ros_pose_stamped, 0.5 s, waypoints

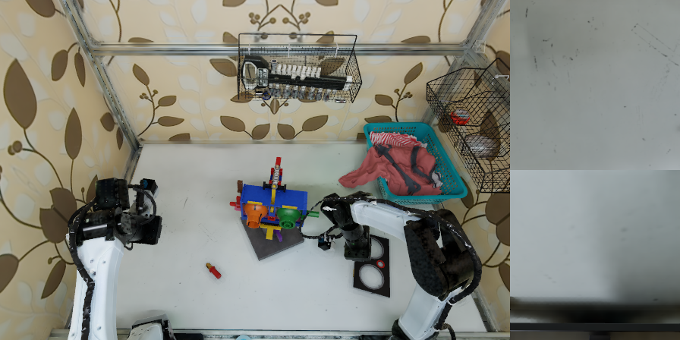R 244 -256 34, -10 -42 -90, 97 -25 0, 8. L 241 331 213, 46 -7 -89, -14 -99 0, 27. Camera -120 54 893, 63 2 -78, 1 -100 -2
right_pose: {position: {x: 0.2438, y: -0.2560, z: 0.0336}, orientation: {x: 0.772, y: 0.596, z: -0.173, w: 0.136}}
right_gripper: {position: 0.0078}
left_pose: {position: {x: 0.2412, y: 0.3313, z: 0.2129}, orientation: {x: 0.968, y: -0.069, z: 0.239, w: 0.018}}
left_gripper: {position: 0.0272}

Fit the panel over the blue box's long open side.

right_pose: {position: {x: 0.1909, y: -0.2239, z: 0.1372}, orientation: {x: 0.867, y: 0.445, z: -0.007, w: 0.223}}
right_gripper: {position: 0.0000}
left_pose: {position: {x: 0.2412, y: 0.3313, z: 0.2129}, orientation: {x: 0.968, y: -0.070, z: 0.239, w: 0.017}}
left_gripper: {position: 0.0281}
